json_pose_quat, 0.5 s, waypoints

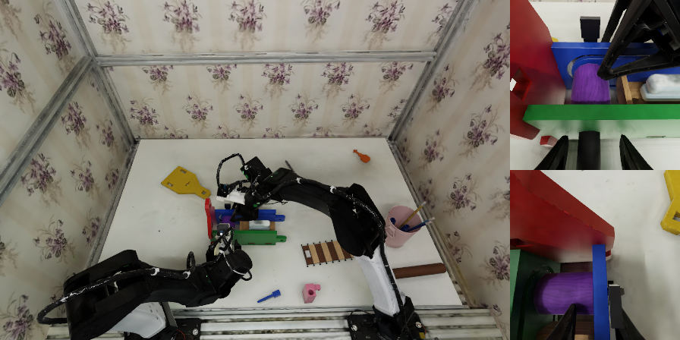R 332 117 70, -4 64 -77, 99 -5 -10, 35. L 239 137 50, 87 -4 -49, -3 -100 3, 49. Camera -149 59 875, 64 -2 -77, -2 -100 0
{"right": {"position": [0.332, 0.117, 0.070], "rotation": [0.265, -0.695, -0.635, -0.211], "gripper": 0.035}, "left": {"position": [0.239, 0.137, 0.050], "rotation": [0.018, 0.862, -0.005, 0.507], "gripper": 0.049}}

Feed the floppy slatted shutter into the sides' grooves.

{"right": {"position": [0.345, 0.116, 0.121], "rotation": [0.269, -0.668, -0.638, -0.275], "gripper": 0.049}, "left": {"position": [0.230, 0.140, 0.049], "rotation": [0.009, 0.865, -0.007, 0.502]}}
